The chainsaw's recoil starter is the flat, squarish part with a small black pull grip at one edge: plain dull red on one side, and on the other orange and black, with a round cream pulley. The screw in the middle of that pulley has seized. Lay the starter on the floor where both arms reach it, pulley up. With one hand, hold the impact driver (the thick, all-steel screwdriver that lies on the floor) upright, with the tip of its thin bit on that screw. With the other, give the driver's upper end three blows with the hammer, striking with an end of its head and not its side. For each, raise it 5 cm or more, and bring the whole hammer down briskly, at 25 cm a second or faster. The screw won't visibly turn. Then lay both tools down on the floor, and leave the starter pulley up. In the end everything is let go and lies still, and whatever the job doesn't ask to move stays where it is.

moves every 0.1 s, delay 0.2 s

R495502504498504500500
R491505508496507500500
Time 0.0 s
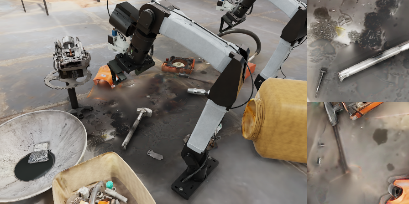C535 R593593539465588531567501575092 L483593412465589531568501574093

R482509516493514499500
R475509522491521499500
R470509525492526500500
R471509524493529500500
R471510522495530500500
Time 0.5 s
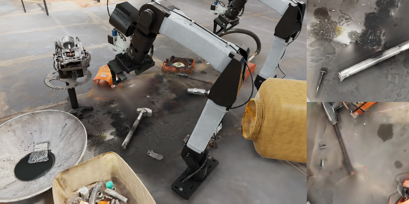C535 R587600543471593524574505567092 L483593412465589531568501574093

R470510522497530500500
R470513520498530500500
R470514518499530499500
R470516517500529499500
R469517516501529499500
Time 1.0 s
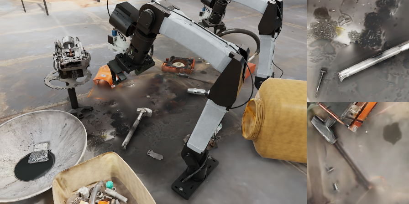C535 R574609551484596522591506541092 L483593412465589531568501574093

R470519514502528499500
R470519512504528499500
R471520510505527499500
R473519509506526500500
R481512508506520500500
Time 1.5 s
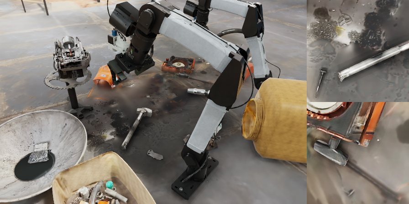C535 R561621554496597522599501512092 L483593412465589531568501574093

R484508508506518501500
R485505507507515501500
R485505506506514501500
R486506505506512500500
R489504505505510501500
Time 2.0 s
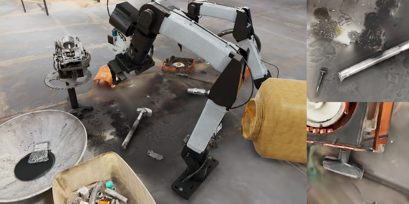C535 R554629555503597525600499492092 L483593412465589531568501574093

R491502505505509501500
R491500505505508501500
R490501505505507501500
R490502504505507500500
R491502503505506500500
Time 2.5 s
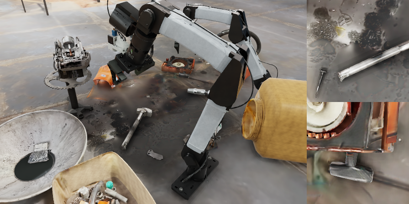C535 R551633556506596526598498483092 L483593412465589531568501574093

R493499504505505501500
R495496504505504501500
R497496505504503501500
R496496504504503501500
R496496504504502501500
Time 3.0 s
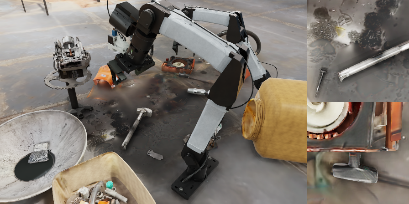C535 R549635555508596527598498479092 L483593412465589531568501574093

R496496504504502501500
R496496504503502501500
R497497503
R499499502
hold
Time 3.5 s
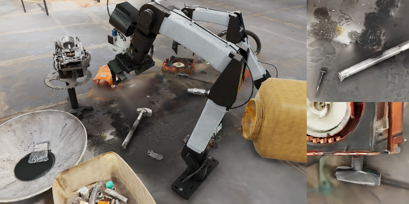C535 R548634556508595529597499477092 L483593412465589531568501574093

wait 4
R500507499497499501500
R500514499495499501500
R501529498489499502500
R504543496483498501500
R506551495479498502500
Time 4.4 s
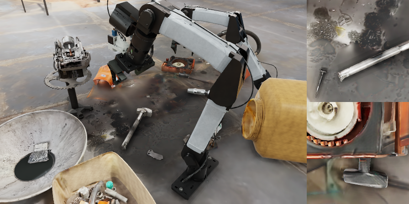C535 R547635557505595530597502476092 L483593412465589531568501574093

R507554495478498502500
R506553493479497503500
R504548491480496503500
R504536490484496502500
R504531490489497502500
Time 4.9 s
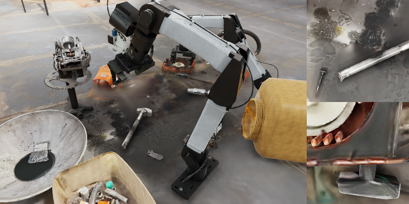C535 R547652558502599511597501475092 L483593412465589531568501574093

R504527492492498501500
R506526492493498500500
R506522494494498500500
R508522494495498499500
R508521494495499499500
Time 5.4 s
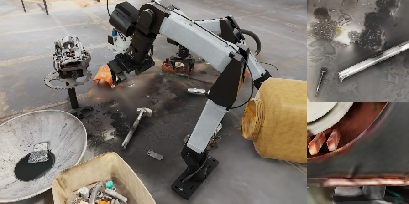C535 R546661557499600503597501477092 L483593412465589531568501574093

R508519494495499499500
R508518495495499499500
R508519495495499499500
R509517495495499499500
R509515495495499498500
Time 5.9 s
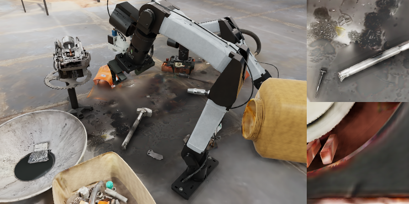C535 R546665556499600502597502477092 L483593412465589531568501574093

R509513495495499498500
R508512495496499499500
R507510495496499499500
R508508495496499499500
R508508495496499499500
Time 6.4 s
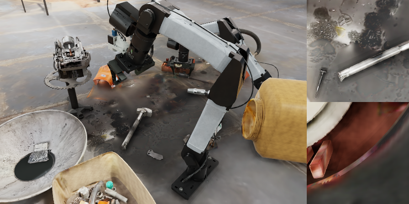C535 R546668556499600501597501477092 L483593412465589531568501574093

R508508495496499499500
R508507495496499499500
R506505497497499500500
R503502498
R502501499
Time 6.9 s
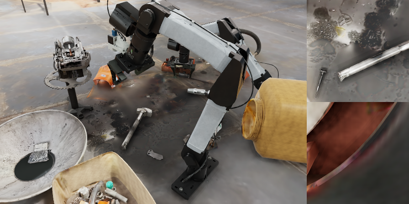C535 R548669555500600499597499477092 L483593412465589531568501574093

R502501498
R502501498
R502501498
R502501499
R502501499
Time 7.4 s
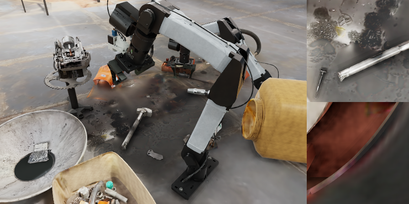C535 R548669555499600498597500478092 L483593412465589531568501574093

R501501499
hold
R503502499500500499486
R505504500500500499486
R506503500500500499460
R505503500500500499460
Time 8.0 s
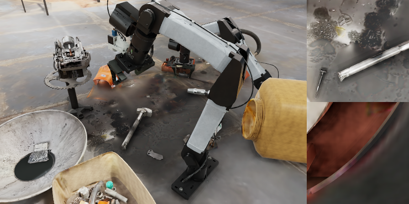C535 R548669555499600498598501478082 L483593412465589531568501574093

R504504501500500499460
R504503501500500499460
R504503501499500498460
R504499501
R503494502
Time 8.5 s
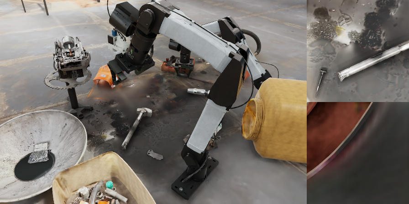C535 R549669555499600499598501478062 L483593412465589531568501574093

R502484503
R501475503
R498474506
R493475510504501503490
R490478513505501505490
R488480514506501506490
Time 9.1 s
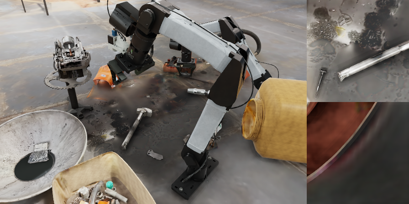C535 R552667552504600494598494479062 L483593412465589531568501574093

R488480514506501506490
R488480514506501505490
R488480514506501505490
R488480514506501506490
R489483514506501505490
R492487510505501504490
R494489508504501503490
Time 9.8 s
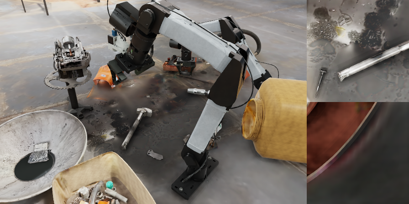C535 R551665553504600494598495479062 L483593412465589531568501574093

R497493504503501502490
R498494503
R499495503
R500495501
R500495501
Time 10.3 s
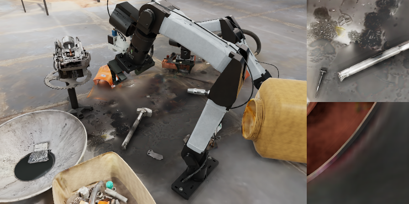C535 R550663555501600497598499479062 L483593412465589531568501574093

R500495501
R500495500
R500495500
R500496500
R500496500
R501497499
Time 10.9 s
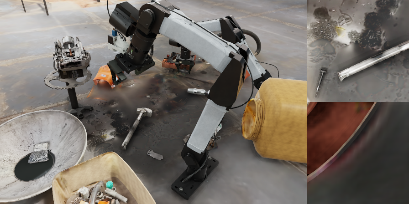C535 R550663555501600497598499478062 L483593412465589531568501574093

hold
R501501499
R502503499
R502503499
R502503499
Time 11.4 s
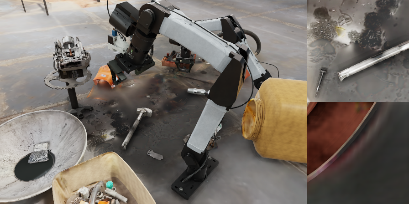C535 R549661555499600499598500478062 L483593412465589531568501574093

R502503499
R497503493499498499490
R493503487499497499490
R485502476499496499490
R479502466499494499490
R474502458499493499490
R474501456499492499490
R477500458499493499490
R479500460499494500490
R481500459499494500490
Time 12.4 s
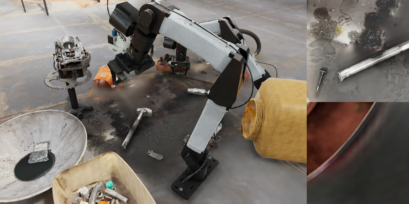C535 R541662543500600499599500487062 L483593412465589531568501574093

R482500458499494499490
R482500457499494500490
R483499456499493500490
R485499456499493500490
R487499455499493500490
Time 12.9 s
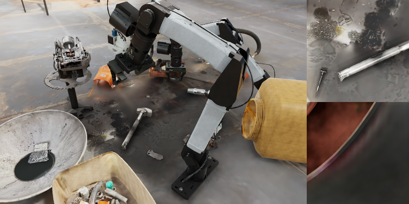C535 R533662527501600499600499497062 L483593412465589531568501574093

R489500454499493500490
R491500454499493500490
R493500454499492500490
R495499453499492500490
R498499453499492500490
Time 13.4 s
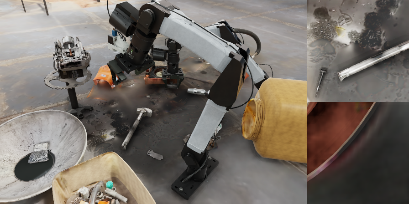C535 R528662509501600499600499508062 L483593412465589531568501574093

R500500453499492500490
R503500453499492500490
R506501454499492500490
R508503457499492500490
R510505460499493499490
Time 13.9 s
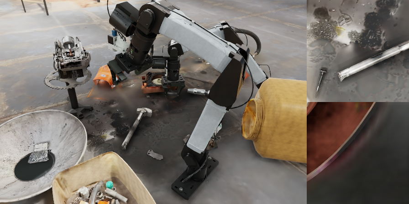C535 R528662491501600499598499521062 L483593412465589531568501574093

R508512472499495499490
R506520483
R504520492
R505518495
R504513495
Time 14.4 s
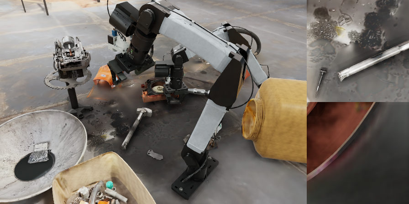C535 R530666480500600499596501528062 L483593412465589531568501574093

R504511495
R504510495
R503509496
R504509495500499497521 L498505505499504500466
R504509495500499497521 L496510510498508499466
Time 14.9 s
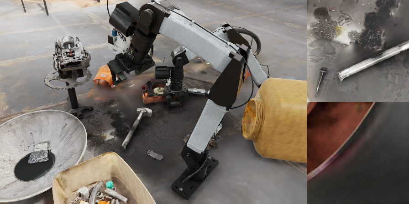C535 R530668480499600499596501528062 L483593412465589531568501574093

R504498496500499497518 L493521518496515499484
R504487495 L493530527494522498500
R503472498 L496532529493525497500
R497459500499498501500 L499530528494526498500
R495459500499497503500 L500523523496522499500
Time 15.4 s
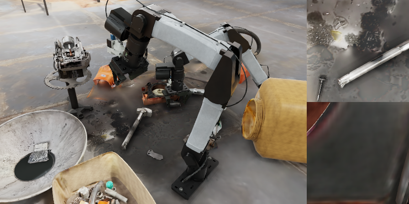C535 R532667479503600500596497529082 L480599417470591530576503566059

R502464507499490503500 L502525524497524499500
R512472515500482501500 L502529527497526499500
R521477521501476499500 L504536529496529498500
R529481527501472496500 L507538529496530497500
R533486528502470494480 L509538528496530497500
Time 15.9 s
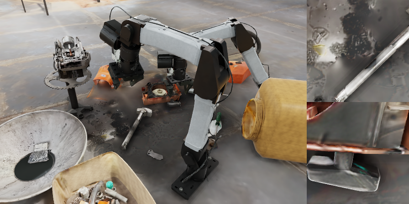C535 R534652481501600501593499537082 L478610426481593531590504543059

R533489527502469493480 L510537528497530498500
R533489526502468493491 L512538527498530498500
R532488526502469494500 L514537525499529497500
R523493518501476495500 L512526517500522498500
R522494515500478495500 L512523515500520498500
